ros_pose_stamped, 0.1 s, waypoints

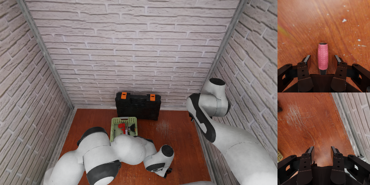R 390 -414 375, -1 -1 -100, -42 -91 1, 36. L 207 -218 23, -1 0 -100, 44 90 -1, 49. Camera -121 -52 1157, 69 0 -73, 2 -100 1
right_pose: {position: {x: 0.3901, y: -0.4137, z: 0.3753}, orientation: {x: 0.977, y: -0.214, z: -0.003, w: 0.003}}
right_gripper: {position: 0.0355}
left_pose: {position: {x: 0.2068, y: -0.2176, z: 0.0226}, orientation: {x: -0.227, y: -0.974, z: 0.003, w: 0.003}}
left_gripper: {position: 0.0487}

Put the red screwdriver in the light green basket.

right_pose: {position: {x: 0.3898, y: -0.4144, z: 0.3757}, orientation: {x: 0.977, y: -0.214, z: -0.003, w: 0.003}}
right_gripper: {position: 0.0364}
left_pose: {position: {x: 0.2071, y: -0.2177, z: 0.0230}, orientation: {x: -0.227, y: -0.974, z: -0.002, w: 0.004}}
left_gripper: {position: 0.0087}
